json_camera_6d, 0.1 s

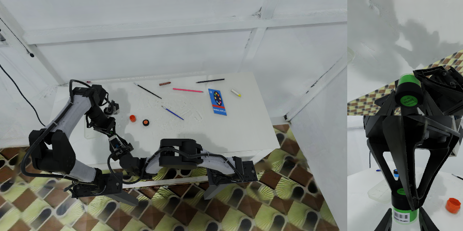R -279 108 931, -58 -71 41, 82 -52 25, 34. L -290 81 911, 20 63 75, 92 15 -37, 34. Camera 959, -2 -48 -88
{"right": {"position": [-0.279, 0.108, 0.931], "rotation": [-0.038, -0.477, -0.878, 0.817, -0.521, 0.248], "gripper": 0.034}, "left": {"position": [-0.290, 0.081, 0.911], "rotation": [0.345, -0.758, 0.553, 0.917, 0.148, -0.370], "gripper": 0.034}}

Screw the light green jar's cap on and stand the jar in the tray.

{"right": {"position": [-0.279, 0.107, 0.932], "rotation": [-0.044, -0.477, -0.878, 0.815, -0.526, 0.245], "gripper": 0.000}, "left": {"position": [-0.286, 0.084, 0.917], "rotation": [0.301, -0.765, 0.569, 0.930, 0.104, -0.351], "gripper": 0.023}}
